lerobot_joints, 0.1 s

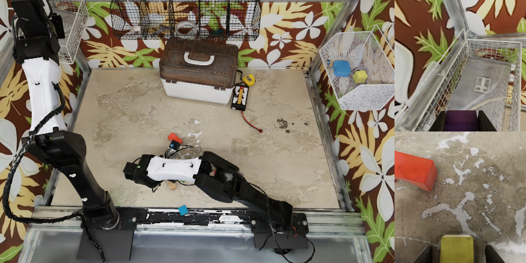R joints 74 140 110 -72 41 105, 214 78 29, 58 -32 -75, -45 -89 3, 53. L joints 13 111 135 -39 -17 14, 521 474 455, 83 49 -27, 40 -85 -33, 29. Camera -134 -34 925, 48 3 -87, 2 -100 -2
{"right_j1.pos": 74.4, "right_j2.pos": 139.8, "right_j3.pos": 110.3, "right_j4.pos": -71.6, "right_j5.pos": 41.4, "right_j6.pos": 105.2, "right_grip.pos": 55, "left_j1.pos": 12.7, "left_j2.pos": 111.3, "left_j3.pos": 134.8, "left_j4.pos": -39.1, "left_j5.pos": -16.7, "left_j6.pos": 14.5, "left_grip.pos": 30}

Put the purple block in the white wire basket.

{"right_j1.pos": 74.1, "right_j2.pos": 139.9, "right_j3.pos": 110.1, "right_j4.pos": -70.7, "right_j5.pos": 41.7, "right_j6.pos": 105.0, "right_grip.pos": 56, "left_j1.pos": 13.8, "left_j2.pos": 118.9, "left_j3.pos": 138.8, "left_j4.pos": -27.6, "left_j5.pos": -18.6, "left_j6.pos": 14.8, "left_grip.pos": 0}
